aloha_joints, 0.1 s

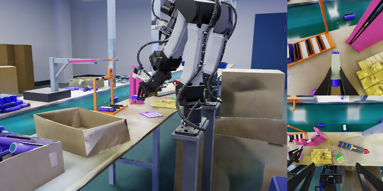R joints -13 77 97 -84 -6 -12, 272 -264 303, 45 1 -89, 1 -100 -1, 93. L joints -43 79 26 6 -18 -18, 275 35 53, 69 -23 -69, -30 -95 1, 18. Camera -165 1025 258, 39 -90 -18, -92 -39 0
[-0.751, 1.378, 0.461, 0.111, -0.309, -0.322, 0.19, -0.225, 1.336, 1.698, -1.473, -0.112, -0.203, 1.00]

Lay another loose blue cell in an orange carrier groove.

[-0.754, 1.598, 0.691, -0.037, -0.540, -0.607, 0.06, -0.225, 1.336, 1.698, -1.473, -0.112, -0.203, 1.00]
